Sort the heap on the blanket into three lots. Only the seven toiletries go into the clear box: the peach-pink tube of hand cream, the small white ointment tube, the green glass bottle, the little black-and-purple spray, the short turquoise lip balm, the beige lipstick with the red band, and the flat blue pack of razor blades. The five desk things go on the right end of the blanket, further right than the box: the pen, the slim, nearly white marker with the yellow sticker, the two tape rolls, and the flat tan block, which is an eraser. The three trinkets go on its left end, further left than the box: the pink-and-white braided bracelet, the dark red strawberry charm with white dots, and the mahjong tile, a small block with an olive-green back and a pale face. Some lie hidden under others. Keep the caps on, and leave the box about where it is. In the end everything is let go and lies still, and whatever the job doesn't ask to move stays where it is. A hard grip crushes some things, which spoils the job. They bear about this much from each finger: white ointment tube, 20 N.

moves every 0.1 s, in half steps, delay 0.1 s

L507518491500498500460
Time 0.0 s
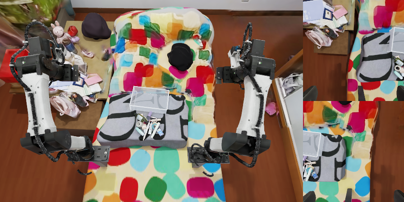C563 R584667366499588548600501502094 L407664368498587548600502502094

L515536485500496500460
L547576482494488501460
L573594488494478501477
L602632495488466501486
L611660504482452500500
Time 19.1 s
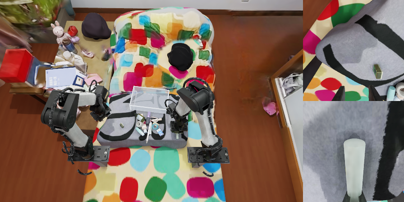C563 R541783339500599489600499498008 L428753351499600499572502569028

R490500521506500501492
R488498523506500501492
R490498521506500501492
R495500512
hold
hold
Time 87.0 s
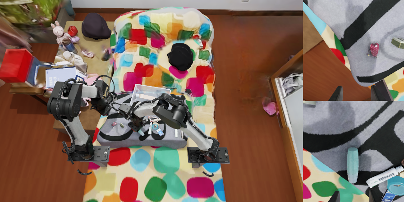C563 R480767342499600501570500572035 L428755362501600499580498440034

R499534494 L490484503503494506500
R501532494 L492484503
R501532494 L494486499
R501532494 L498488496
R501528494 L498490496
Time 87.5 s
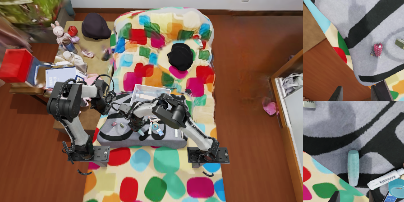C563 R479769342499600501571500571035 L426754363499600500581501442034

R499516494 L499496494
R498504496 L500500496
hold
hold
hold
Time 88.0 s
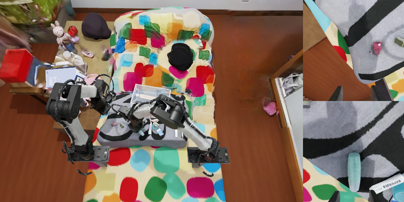C563 R479771342500600500571500570035 L426753363498600500582501442034

hold
R502508500
R500518500
R498532500500498502500
R498546500
R498550500
R502552498
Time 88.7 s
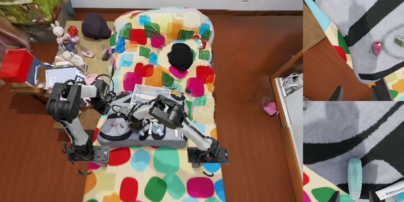C563 R479776342499600501571500570035 L426753363498600500582501442034

R504542498
R502534498
R504522498500500498500
R508516495
R508512495
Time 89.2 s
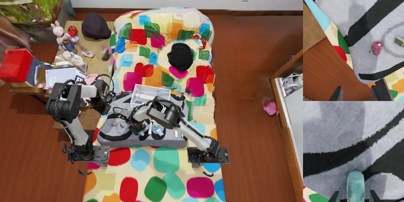C563 R479782342499600501571500570035 L426753363498600500582501442034

R506508495
R506508495
R506508497
R506506497
R506504497
R504502498
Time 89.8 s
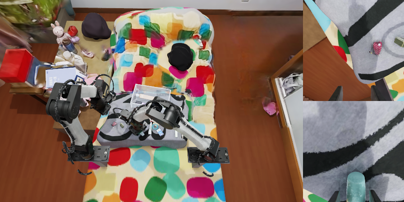C563 R479783342499600501571500570035 L426753363498600500582501442034

hold
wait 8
R502500500498500500464
R502500500500498500464
R500500500500498500479
R500500502500500500479
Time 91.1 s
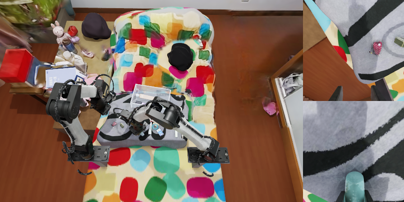C563 R480783341500600500571500570021 L426753363498600500582501442034

R500500500500500500479
R490470505502498504490
R483440510505498508490
R500410526504496504490
R518378543502492500490
R548354588506480497490
R580348630508470495490
R605370664511460491490
R614392675515450489490
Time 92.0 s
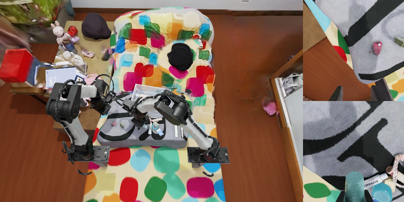C563 R486767353500600501566500575021 L426753363498600500582501442034

R606434679517440490490
R598464680519434492490
R592490685524434494490
R590518685524434494490
R574556656521442492490
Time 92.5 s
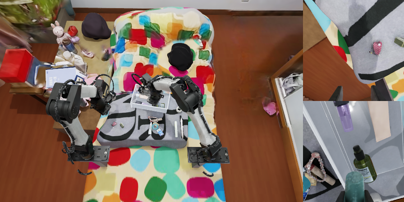C563 R507761386501600508544492590021 L426753363498600500582501442034

R553574630520450494490
R528574588518464496490
R509568559516474501490
R500548542514484501490
R499534534512490501490
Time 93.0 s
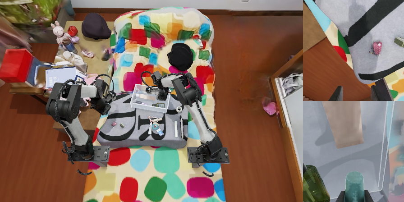C563 R518779400502599511523489597021 L426753363498600500582501442034

R492518525510492499490
R487508517508492499490
R492498519508494499490
R492492521508496499490
R494492519506496499490
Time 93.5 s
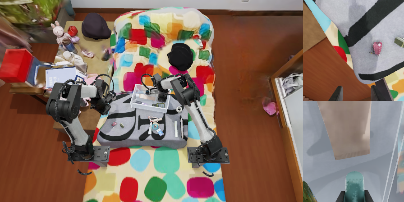C563 R518784401501599512520488597021 L426753363498600500581501442034

R494492519506496499490
R494492519506496499490
R492492519508496499490
R494492519506498499490
R495492514
R497494510
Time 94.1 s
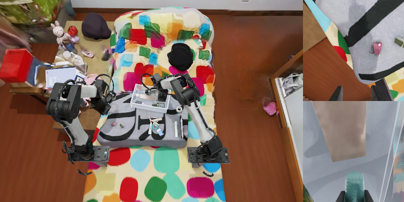C563 R517783402501599513519487597021 L426753363498600500581501442034

hold
hold
hold
R500500498500500500514
R500502498500500500508
R500500498500500500507
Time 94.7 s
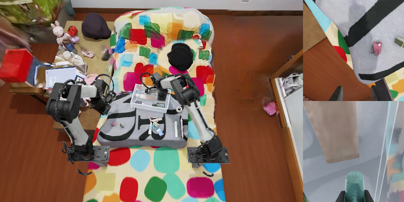C563 R517783403501599515519485597026 L426753363498600500581501442034

hold
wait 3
R496460504504500502500
R489420511508500505500
R497388490502500502500
R504358474498500498500
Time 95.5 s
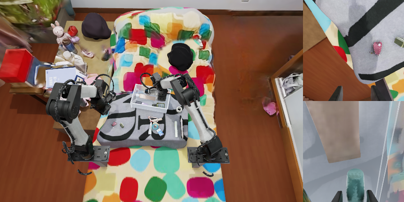C563 R516781403501599515518485597029 L426753363498600500581501442034

R501340442498502498500
R500344412500504496500
R486382367504508496500
R472414346510512499500
R467456328514516499500
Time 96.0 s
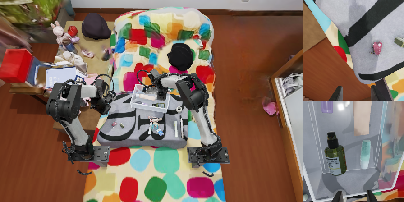C563 R514757388503599517515483597029 L426753363498600500581501442034

R463478333518520502500
R465502352523524506500
R467516370523528508500
R483542415519528506500
R500560450512528503500
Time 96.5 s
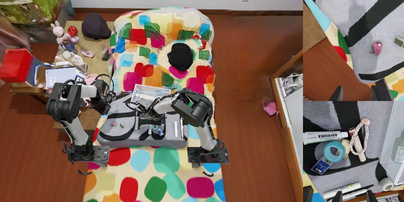C563 R508760351509597521514478597029 L426753363498600500581501442034

R507554487508524503500
R514550501506520501500
R512524505504516502500
R507508507504512504500
R493498515506508505500
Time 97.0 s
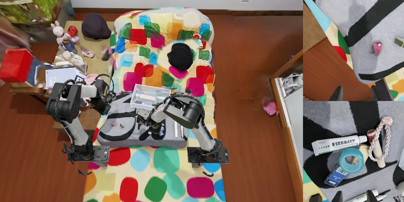C563 R507769346510597523522475594029 L426753363498600500581501442034

R480494520509506507500
R483496518508506505500
R487496515506506503500
R491494511506506503500
R493494509504506504500
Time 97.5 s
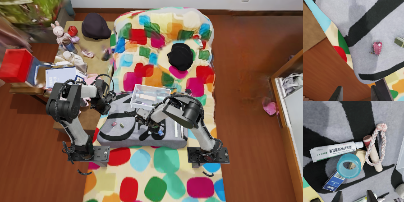C563 R506769347508596525523473594029 L426753363498600500581501442034

R493494509504506504500
R495494508504506502500
R495494508504504502500
R495496506
hold
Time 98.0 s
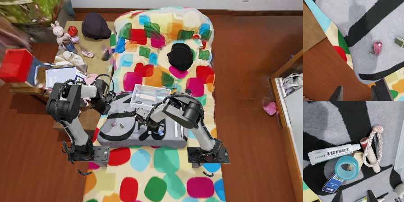C563 R505768348508596527525472593029 L426753363498600500581501442034

hold
hold
R498510500500500500524
R498520500500500502524
R496536502500500502513
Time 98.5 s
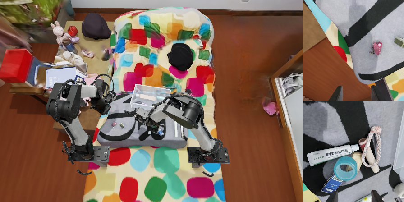C563 R505769349508596527525471592046 L426753363498600500581501442034

R496546502
R496550500
R496548500
R496536502
R496528500
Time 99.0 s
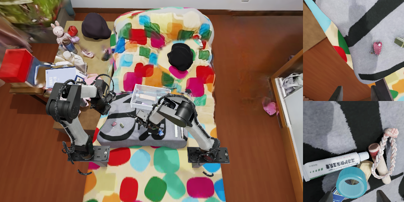C563 R505778348509596527525472593053 L426753363498600500581501442034

R498516500
R502510498500500500500
R504508498
R506508495
R504506496
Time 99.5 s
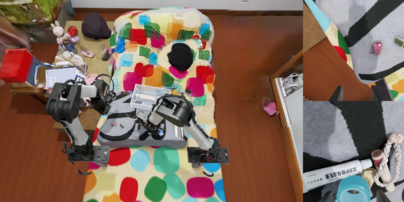C563 R505780349507596528526471592053 L426753363498600500581501442034

R504504498
R504502498
R504502498
R504502498
R504502498
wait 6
R504502500498500500460
R504502500498500500460
R502502498498500500462
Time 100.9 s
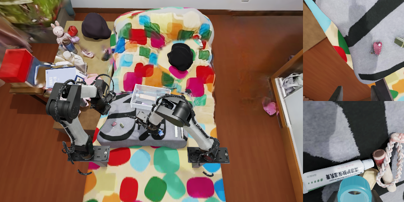C563 R505780349508596528526471592038 L426753363498600500581501442034

R504502498498500500462
R504502498498500500462
R498480502500500502490
R490458505502500504490
R506426518498506504490
R521394528494514505490
R551370558487532509490
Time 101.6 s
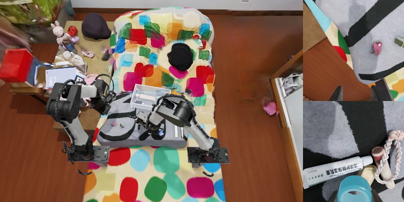C563 R505777349508596527526472592038 L426753363498600500581501442034

R584366583479550510490
R615400598471564509490
R623428604465570509490
R618456606467572515490
R612472607470572519490
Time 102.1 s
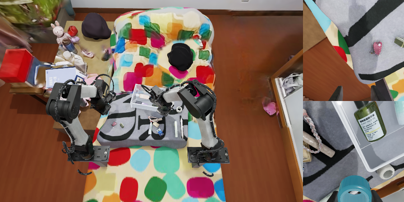C563 R525760371510598514561483577038 L426753363498600500581501442034

R603512601472570521490
R598542592474568522490
R569566578484554523490
R540576571494540523490
R508572547500524518490
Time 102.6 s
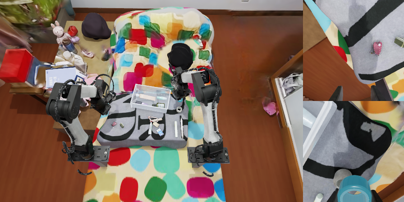C563 R548767393503600500590497543038 L426753363498600500581501442034

R485566539505512516490
R482546528507506511490
R484534525507504509490
R484516523506502505490
R486506519506500501490
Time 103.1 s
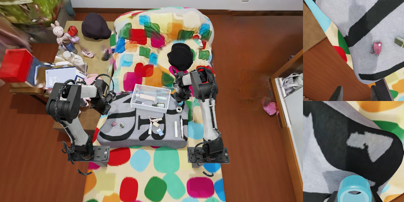C563 R550781394500600498593501537038 L426753363498600500581501442034

R487500517
R487500517
R485500515
R485500515
R485500515
R487500515
R487500513
R491500509
R496500504
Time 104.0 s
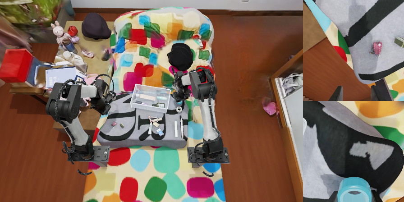C563 R549781396500600500593500537038 L426753363498600500581501442034

hold
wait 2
R500500500498500500516
R500500500498500500516
R502498498498500500515
R502496496
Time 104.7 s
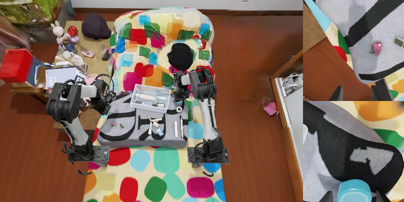C563 R548782397500600501593500537052 L426753363498600500581501442034

R502494496
R502494496
R499460506504500502500
R497426516508500501500
R498388504504500502500
R499352494502500500500
R481342462498506500500
